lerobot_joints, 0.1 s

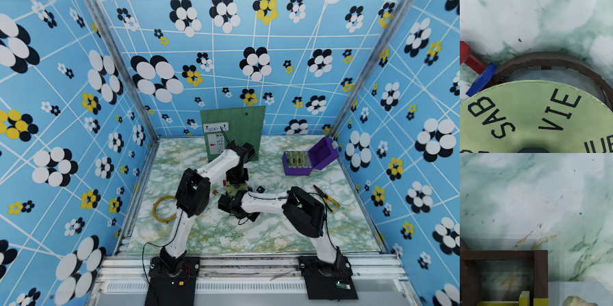R joints 63 122 82 -60 35 107, 245 -36 25, 44 -38 -81, -66 -75 0, 15. L joints -37 126 112 -76 0 -41, 341 45 84, -1 0 -100, 6 -100 0, 26. Camera -129 66 893, 64 1 -77, 0 -100 -2
{"right_j1.pos": 63.0, "right_j2.pos": 121.6, "right_j3.pos": 82.2, "right_j4.pos": -60.2, "right_j5.pos": 34.6, "right_j6.pos": 106.7, "right_grip.pos": 16, "left_j1.pos": -36.8, "left_j2.pos": 126.2, "left_j3.pos": 112.2, "left_j4.pos": -75.7, "left_j5.pos": 0.1, "left_j6.pos": -40.9, "left_grip.pos": 27}

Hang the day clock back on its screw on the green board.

{"right_j1.pos": 63.0, "right_j2.pos": 121.6, "right_j3.pos": 82.2, "right_j4.pos": -60.2, "right_j5.pos": 34.6, "right_j6.pos": 106.8, "right_grip.pos": 0, "left_j1.pos": -38.4, "left_j2.pos": 122.9, "left_j3.pos": 108.5, "left_j4.pos": -73.9, "left_j5.pos": 0.3, "left_j6.pos": -43.0, "left_grip.pos": 0}
